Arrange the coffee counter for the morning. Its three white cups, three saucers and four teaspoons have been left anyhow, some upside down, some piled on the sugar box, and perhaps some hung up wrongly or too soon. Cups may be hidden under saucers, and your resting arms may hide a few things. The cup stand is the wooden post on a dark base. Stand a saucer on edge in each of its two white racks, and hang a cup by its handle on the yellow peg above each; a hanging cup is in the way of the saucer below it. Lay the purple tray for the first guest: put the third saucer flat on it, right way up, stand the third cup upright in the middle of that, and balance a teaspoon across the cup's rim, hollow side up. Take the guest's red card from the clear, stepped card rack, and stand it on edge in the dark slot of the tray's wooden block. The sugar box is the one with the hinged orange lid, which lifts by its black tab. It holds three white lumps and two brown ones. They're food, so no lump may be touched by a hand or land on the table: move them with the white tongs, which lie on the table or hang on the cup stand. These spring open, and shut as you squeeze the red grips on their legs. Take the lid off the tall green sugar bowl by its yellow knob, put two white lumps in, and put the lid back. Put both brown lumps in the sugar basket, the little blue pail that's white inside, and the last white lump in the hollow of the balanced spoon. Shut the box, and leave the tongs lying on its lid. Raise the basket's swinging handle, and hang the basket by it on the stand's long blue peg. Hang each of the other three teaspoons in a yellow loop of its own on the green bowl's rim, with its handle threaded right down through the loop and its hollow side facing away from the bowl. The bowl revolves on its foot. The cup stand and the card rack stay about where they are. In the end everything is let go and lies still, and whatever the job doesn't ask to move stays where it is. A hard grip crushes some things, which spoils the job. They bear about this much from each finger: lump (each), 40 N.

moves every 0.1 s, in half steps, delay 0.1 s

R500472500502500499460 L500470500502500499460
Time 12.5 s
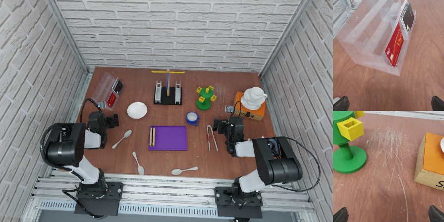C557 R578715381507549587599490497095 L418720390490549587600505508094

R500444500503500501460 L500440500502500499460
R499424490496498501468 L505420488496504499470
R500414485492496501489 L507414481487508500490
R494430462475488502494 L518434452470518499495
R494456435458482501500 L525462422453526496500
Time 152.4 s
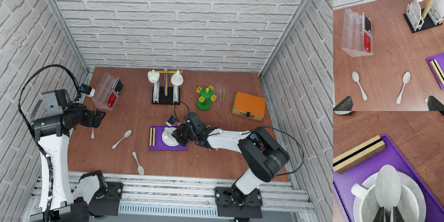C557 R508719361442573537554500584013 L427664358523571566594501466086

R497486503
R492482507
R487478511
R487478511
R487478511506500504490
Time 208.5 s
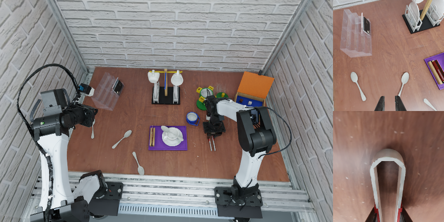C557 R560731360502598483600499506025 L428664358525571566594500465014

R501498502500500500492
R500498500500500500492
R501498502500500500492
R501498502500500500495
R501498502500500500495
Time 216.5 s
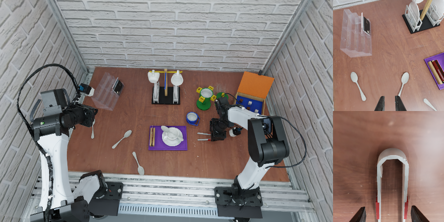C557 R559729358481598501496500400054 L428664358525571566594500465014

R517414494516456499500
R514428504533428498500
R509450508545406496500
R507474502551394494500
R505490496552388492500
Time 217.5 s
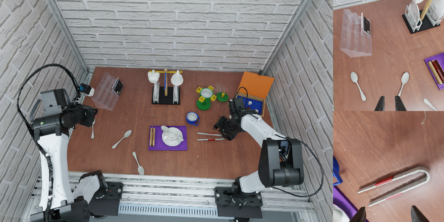C557 R566718359474595520579532447054 L428664358525571566594500465014

R488484502563378499500
R489484497563378501500
R487484494563378501500
R487486492563378501500
R484490488559378502500
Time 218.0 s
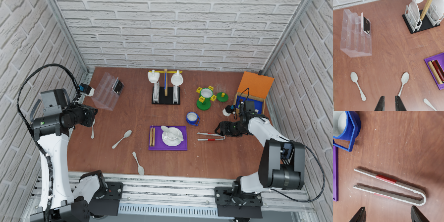C557 R568717361460588525592536518054 L428664358525571566594500465014

R484494484555378501500
R485488486556380503500
R488482489558382504500
R491482486556382505500
R491484486551390507500
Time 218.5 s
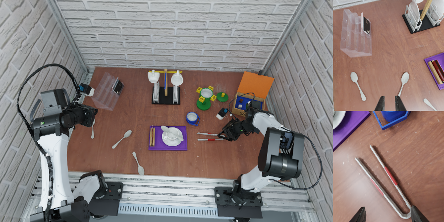C557 R568717361448583517557519580054 L428664358525571566594500465014

R489484487547398508500
R489484491535424510500
R487486494523446512500
R487486492513470513500
R486488488506484513500
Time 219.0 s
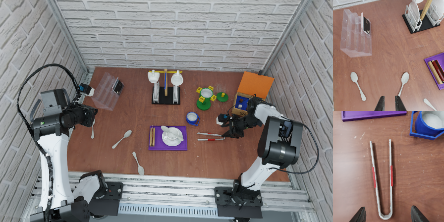C557 R569716364443582508510498599054 L428664358525571566594500465014

R485488486502492514500
R483488487500496513500
R484488488498498513500
R484488488498500513500
R486490490497500511500
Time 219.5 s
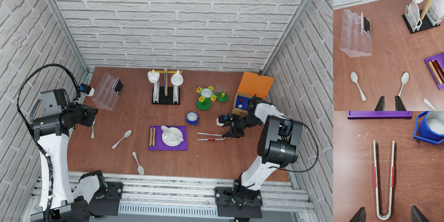C557 R568715363442581506504495600054 L428664358525571566594500465014

R491492492499500509500
R494496494
R496500495
R499502496
R499502496
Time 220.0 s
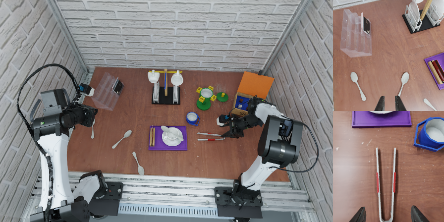C557 R567714362438578506504496600054 L428664358525571566594500465014

R501502496
R501502496
hold
hold
hold
hold
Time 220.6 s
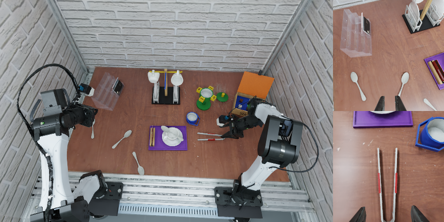C557 R567714362438578506504496600054 L428664358525571566594500465014

R478514503
R455528504498502501500
R435540508
R426538518
R441530525506506500500
R453526530509508501500
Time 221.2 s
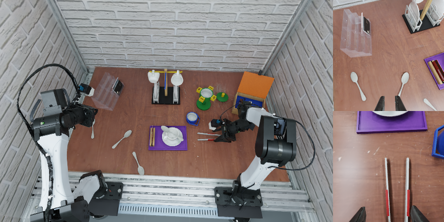C557 R557721359438578501503501600054 L428664358525571566594500465014

R462522531509508501500
R463522529509506501500
R472516524507504502500
R476516523505504503500
R479518519
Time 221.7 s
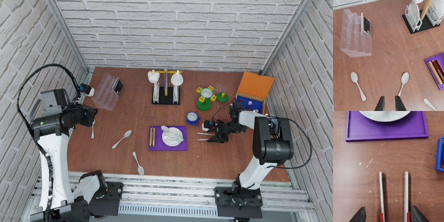C557 R551725361438578505505498600054 L428664358525571566594500465014

R478522516
R478522511
R480520511
R479518513
R479520513
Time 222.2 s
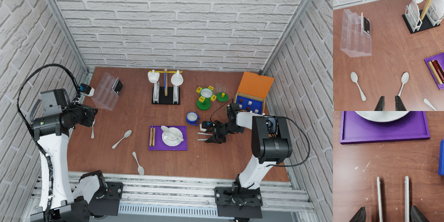C557 R549727361438578505506499600054 L428664358525571566594500465014

R483518512
R487514511
R489508510
R490508509
R492506507
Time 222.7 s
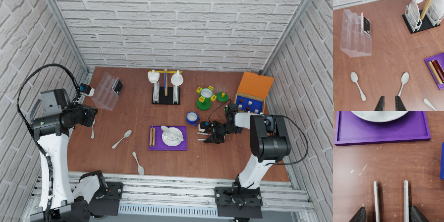C557 R548729362438578505506498600054 L428664358525571566594500465014

R495502504
R497500503
hold
R498500501500498500474
R500500500500498500474
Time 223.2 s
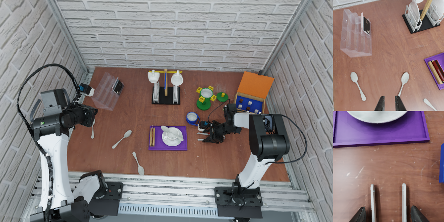C557 R547730363438578506507498600049 L428664358525571566594500465014

R500500500500498500484
hold
hold
hold
hold
hold
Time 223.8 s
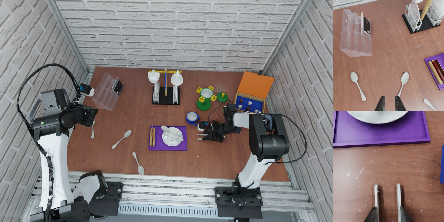C557 R547730363437578506506498600029 L428664358525571566594500465014

hold
hold
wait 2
R501488502
R501476502
R501456496497502499500
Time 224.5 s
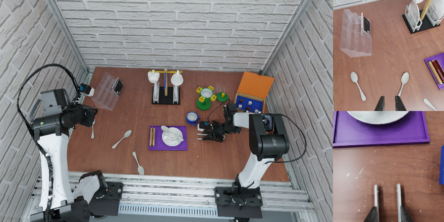C557 R547730363437578505506498600029 L428664358525571566594500465014

R501436491
R508424491495506497500
R513422494494512496500
R542442505484532490500
R568460516476552485500
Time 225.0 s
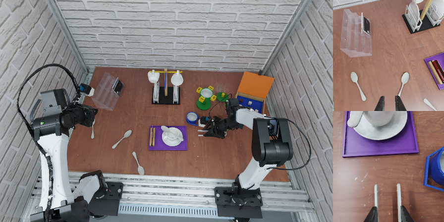C557 R547720364437578506507499600029 L428664358525571566594500465014

R604472530468574479500
R622476539465588476500
R638474544462600474500
R647476545462606472500
R651476544459610471500
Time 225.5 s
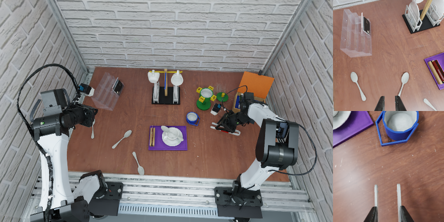C557 R567715371451586517551513585029 L428664358525571566594500465014

R652484541455612472500
R650490536453612473500
R653490531452614474500
R652486527453612473500
R649482526455610472500
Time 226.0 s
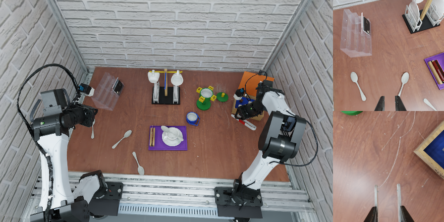C557 R593711381475595519591516539029 L428664358525571566594500465014

R635486522460600475500
R623488517463590476500
R602494518475572481500
R590496524482556483500
R561512508487538487500
